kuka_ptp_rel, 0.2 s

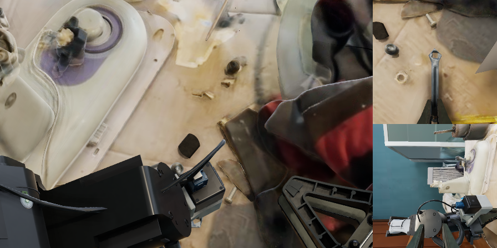R joints 22 83 22 59 -52 90, 263 -60 195, 27 96 -2, -1 -1 -100, 24. L joints -52 95 46 -21 -7 -12, 221 58 15, 31 -21 -93, -63 -78 -4, 9. Camera 62 -56 808, 34 14 -93, 39 -92 0

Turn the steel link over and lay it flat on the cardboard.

R: GRIP(24.1)
L: PTP_REL {A1 -0.05, A2 0.55, A3 -0.49, A4 -0.29, A5 -0.22, A6 -0.35}
L: GRIP(4.4)
